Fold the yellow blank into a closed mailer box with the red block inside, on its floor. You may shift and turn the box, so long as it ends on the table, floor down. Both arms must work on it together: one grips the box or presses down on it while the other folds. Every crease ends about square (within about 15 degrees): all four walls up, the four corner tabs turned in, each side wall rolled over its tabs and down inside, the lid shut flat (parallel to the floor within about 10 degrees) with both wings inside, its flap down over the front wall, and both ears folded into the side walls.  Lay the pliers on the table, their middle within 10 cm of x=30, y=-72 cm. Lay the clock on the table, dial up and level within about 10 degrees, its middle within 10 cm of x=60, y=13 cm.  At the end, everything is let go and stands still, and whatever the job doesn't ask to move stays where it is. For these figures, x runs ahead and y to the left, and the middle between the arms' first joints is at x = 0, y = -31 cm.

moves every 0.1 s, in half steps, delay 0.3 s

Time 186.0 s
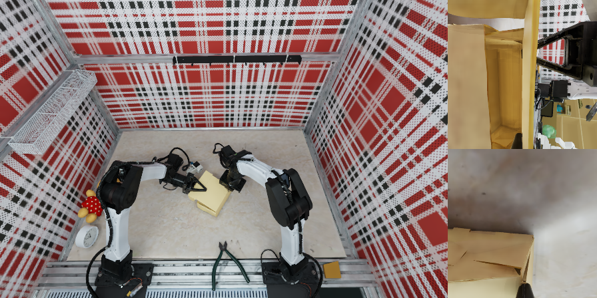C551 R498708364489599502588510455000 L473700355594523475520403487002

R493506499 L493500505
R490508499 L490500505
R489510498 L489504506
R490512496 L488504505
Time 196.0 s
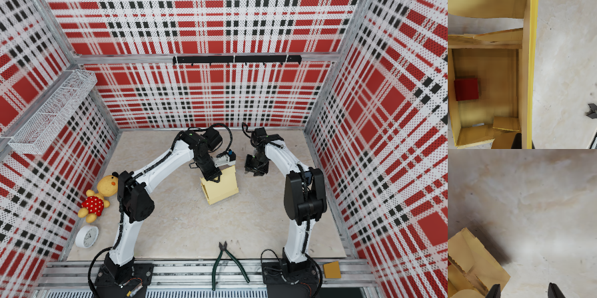C551 R521695378482598510597519484040 L487680355535593489537475411002

R474516496507440480500 L522476463581488526498
R468520493508432475500 L523476462591486527498
R461526487506440476500 L519496463597484530498
R456528483503448476500 L517514469600482532498
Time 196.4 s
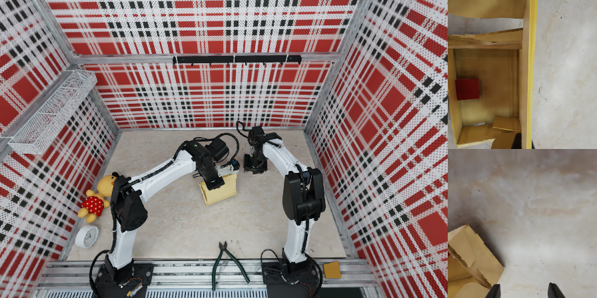C551 R517694377487598512599512509040 L491682345521597515535507407002

R451532477500464479500 L510520477601482531498
R448534475498476482500 L506516481602482529498
R452530476498486485500 L503520487595484526498
R459528480497492489500 L504532490587488526498
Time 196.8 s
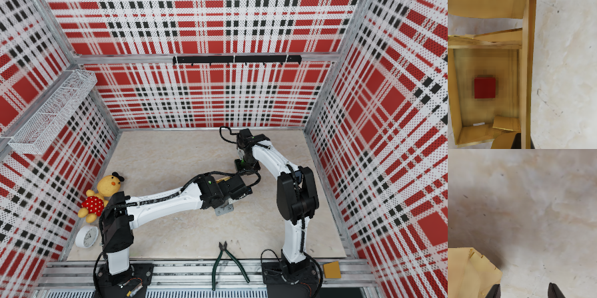C551 R509697373494599512595502532040 L495686333507587549528546416002

R459524480494494495500 L510534495568494517498
R456522477493494499500 L514526494552498511498
R459518480495496503500 L516506501534500501498
R462514480495496506500 L513498503524500497498
